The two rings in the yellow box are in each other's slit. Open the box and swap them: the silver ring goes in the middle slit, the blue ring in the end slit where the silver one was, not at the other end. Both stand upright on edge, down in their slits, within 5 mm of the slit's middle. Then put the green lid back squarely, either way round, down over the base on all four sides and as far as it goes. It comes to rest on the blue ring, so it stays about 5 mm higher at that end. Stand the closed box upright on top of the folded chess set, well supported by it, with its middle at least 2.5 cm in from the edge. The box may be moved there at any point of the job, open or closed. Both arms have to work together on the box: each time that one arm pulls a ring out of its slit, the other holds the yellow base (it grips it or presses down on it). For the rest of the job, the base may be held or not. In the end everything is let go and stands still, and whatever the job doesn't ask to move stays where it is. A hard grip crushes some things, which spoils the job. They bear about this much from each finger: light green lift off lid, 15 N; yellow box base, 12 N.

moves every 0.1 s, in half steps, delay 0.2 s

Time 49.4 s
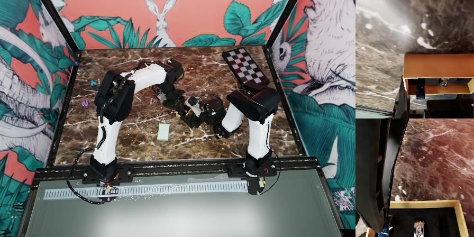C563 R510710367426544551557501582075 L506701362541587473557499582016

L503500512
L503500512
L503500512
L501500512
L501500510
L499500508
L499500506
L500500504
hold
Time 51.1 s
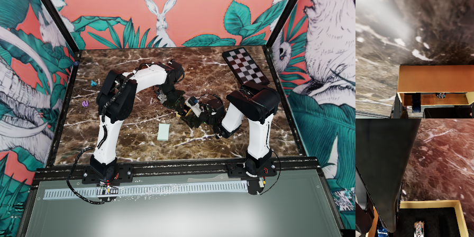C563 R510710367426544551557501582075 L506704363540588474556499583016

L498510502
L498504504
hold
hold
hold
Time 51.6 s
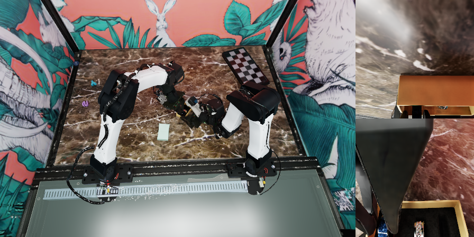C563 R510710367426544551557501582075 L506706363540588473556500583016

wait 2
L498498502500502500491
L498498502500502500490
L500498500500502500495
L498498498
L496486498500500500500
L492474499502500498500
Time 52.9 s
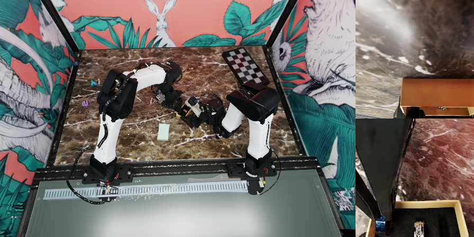C563 R510710367426544551557501582075 L503705364540588473557500583008

L527460543526500481500
L535472548528500481500
L541476551529500479500
L539486543524500483500
L539496533518500486500
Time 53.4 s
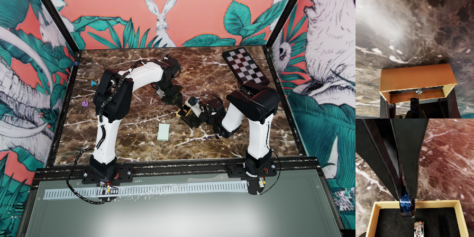C563 R510710367426544551557501582075 L505701370546587482556488582008

L530498519511500489500
L525508509505500494500
L520512500
L519512496498500498500
L521510492
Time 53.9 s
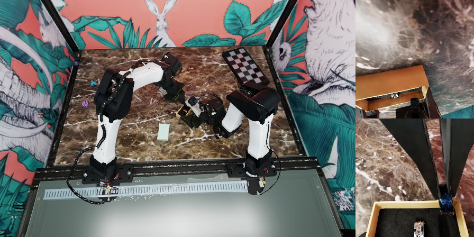C563 R510710367426544551557501582075 L508702374550586488555479581008

L523512491498500500500
L523510491
L519510494
L516508498
L512504501
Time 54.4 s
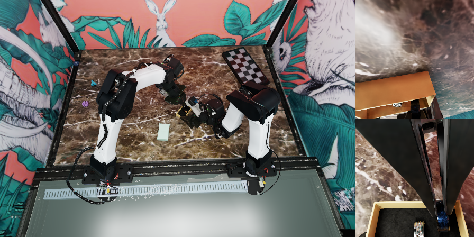C563 R510710367426544551557501582075 L510704373549586486556481581008

L512504499
L510504497
L510504497
L510504497
L511504495
L509504495
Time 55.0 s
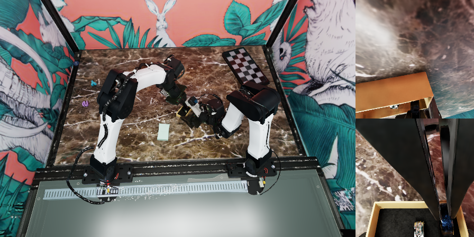C563 R510710367426544551557501582075 L511705373549586487555480581008

L505504494
L500504496
hold
hold
hold
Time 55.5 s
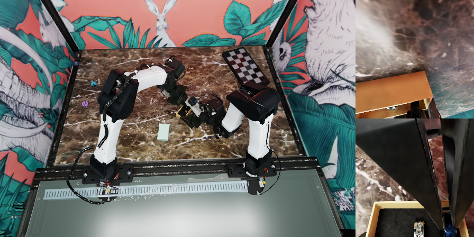C563 R510710367426544551557501582075 L512705373550586488555480581008

hold
L500502500
L502504500
L502508500498502502500
L502510500
L502510500
L504504502
L504500502
L504502502
L504506502
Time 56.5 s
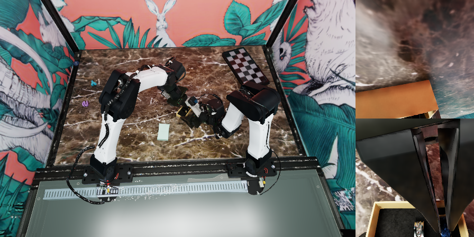C563 R510710367426544551557501582075 L512707373549586486555482581008

L504508502498500500500
L502510502
L500500500
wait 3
L497504494493500505500
L491508487485500510500
L490512483480500514500
L485516474476502517500
L487514476474502519500
L486514478471500521500
L490512483474500517500
L491512487480500514500
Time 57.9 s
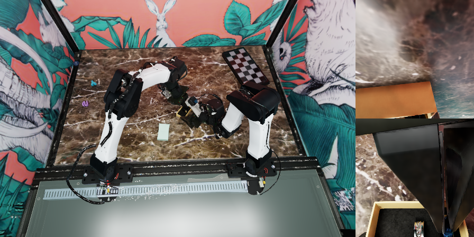C563 R510710367426544551557501582075 L512708373545587480556491582008

L495510491487502511500
L498510496489500507500
L502508500491500507500
L502508500493500505500
L500508500
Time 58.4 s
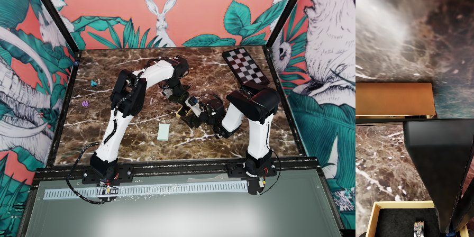C563 R510710367426544551557501582075 L512708373540587473556500583008

L500508498
L500508500
L500508500
L500508500
L500508500
L500508500
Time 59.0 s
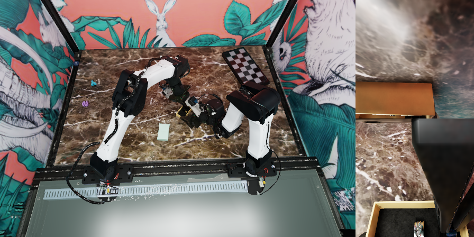C563 R510710367426544551557501582075 L512708373539587471556503583008

L500508500
L500502500502500500509
L500496500502500500509
L500494498502500500506
L500486500
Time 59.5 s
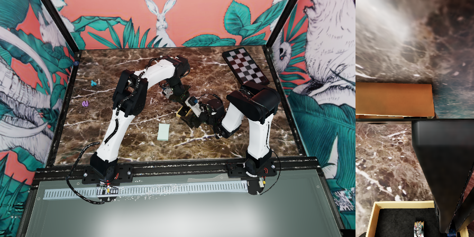C563 R510710368426544551557500582075 L512708373538587470556504583015

L500480500504502498500
L498472500
L494460503506502497500
L487450505507502495500
L479440504507504495500
L474432499507506495500
L454418513507506495500
L436406529509506493500
L427404536509504493500
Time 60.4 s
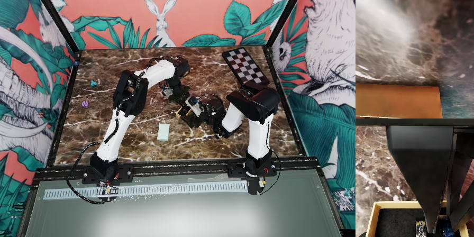C563 R510710367426544551557500582075 L511708372537587469558504582015

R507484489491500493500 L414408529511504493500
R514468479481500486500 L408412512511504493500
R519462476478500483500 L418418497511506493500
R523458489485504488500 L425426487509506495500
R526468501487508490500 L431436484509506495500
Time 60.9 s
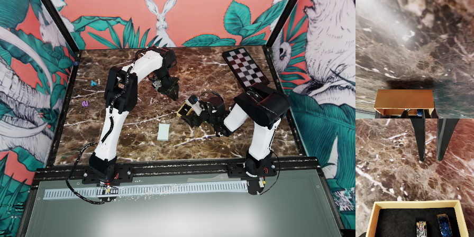C563 R510705366427546550557502582075 L498700379539587471557501582015

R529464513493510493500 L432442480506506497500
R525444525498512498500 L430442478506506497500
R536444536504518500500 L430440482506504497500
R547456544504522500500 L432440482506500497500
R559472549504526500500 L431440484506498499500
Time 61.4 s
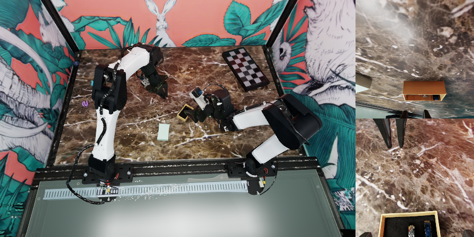C563 R515694367429548552560503580075 L485695378540587471558500581015

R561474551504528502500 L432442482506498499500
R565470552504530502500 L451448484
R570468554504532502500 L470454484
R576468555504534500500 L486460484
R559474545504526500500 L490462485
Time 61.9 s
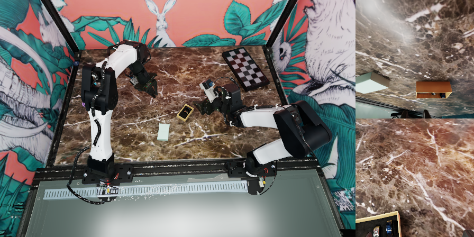C563 R526689376438547563572502569075 L475692378541587473556500583015

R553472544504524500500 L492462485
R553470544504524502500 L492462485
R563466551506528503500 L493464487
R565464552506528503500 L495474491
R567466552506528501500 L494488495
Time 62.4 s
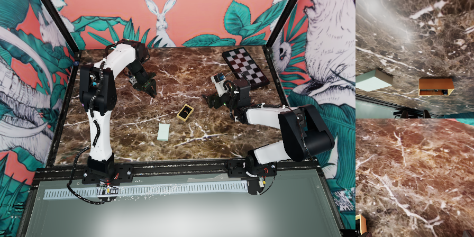C563 R539687383450547573583501556075 L474689376541587473557498582015

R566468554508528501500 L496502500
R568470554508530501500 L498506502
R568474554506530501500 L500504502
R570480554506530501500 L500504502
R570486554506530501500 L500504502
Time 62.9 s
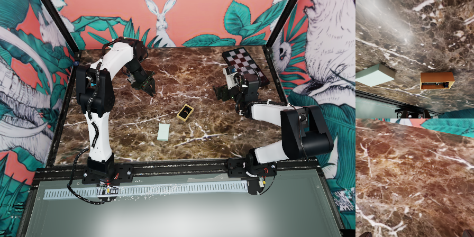C563 R552683391463545581591500541075 L473686375541587474557497582015

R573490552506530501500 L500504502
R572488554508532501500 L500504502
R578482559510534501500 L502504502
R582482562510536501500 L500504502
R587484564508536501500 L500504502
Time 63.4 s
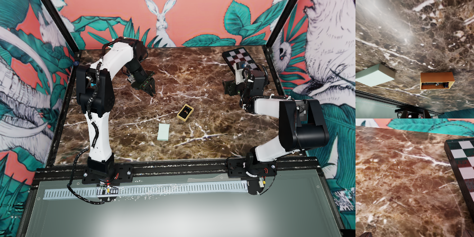C563 R566685400479546586597500523075 L473686375541587474557497582015

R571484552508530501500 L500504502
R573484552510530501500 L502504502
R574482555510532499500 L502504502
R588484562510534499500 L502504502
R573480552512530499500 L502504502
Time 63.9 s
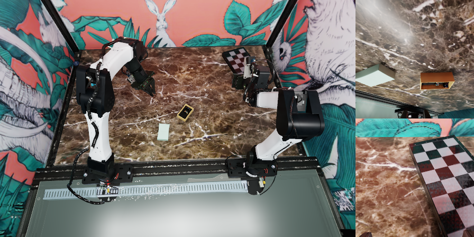C563 R579686407494546589600501507075 L473686375541587475557497582015

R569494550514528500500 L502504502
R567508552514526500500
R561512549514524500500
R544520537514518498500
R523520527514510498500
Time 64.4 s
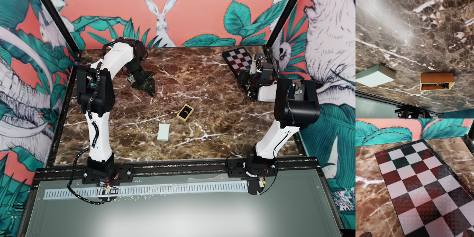C563 R591690416508545589600500491075 L473687375541587474557497582015

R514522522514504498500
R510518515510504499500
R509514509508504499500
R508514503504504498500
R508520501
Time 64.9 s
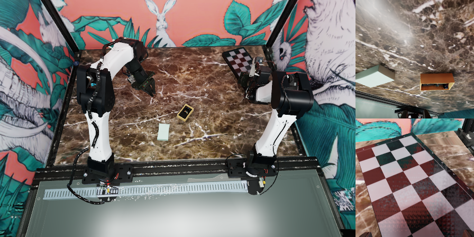C563 R594697419511543590599500487075 L473687376541587474557497582015

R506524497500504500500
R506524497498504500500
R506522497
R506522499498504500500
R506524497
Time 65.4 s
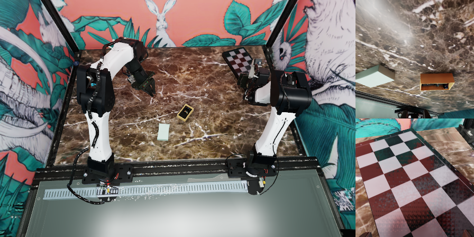C563 R594700419511543590599500487075 L473687376541587474557497582015

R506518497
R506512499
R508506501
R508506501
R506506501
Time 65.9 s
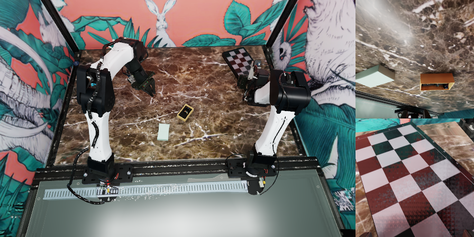C563 R594702418511544589599500487075 L473687376541587474557497582015

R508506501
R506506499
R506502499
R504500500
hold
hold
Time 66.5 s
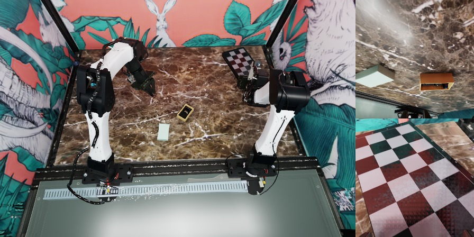C563 R594703418513544589599500486075 L473687376541587474557497582015

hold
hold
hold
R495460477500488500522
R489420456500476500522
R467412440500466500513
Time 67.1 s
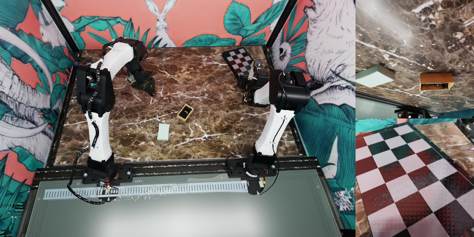C563 R595703418513544589599500485079 L473687376541587474557497582015

R442416441504458498500
R426462441498456498500
R417504432490456499500
R413508432490456499500
R407496433496454500500
